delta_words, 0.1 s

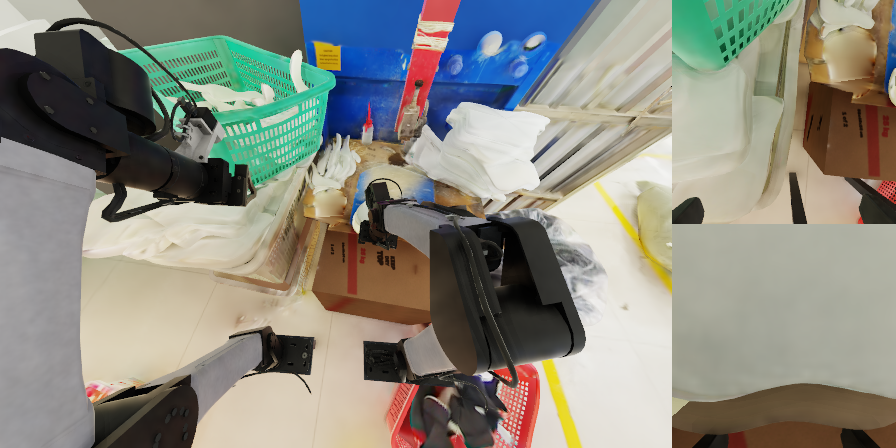R 110 572 279, 5 97 24, 98 -1 -19, 68. L -221 272 241, 3 87 49, 100 0 -6, 92. Camera 583, -4 86 51, 100 4 0

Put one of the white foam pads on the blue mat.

R right 3 down 2 away 13 tipnear 1 open 1 L right 0
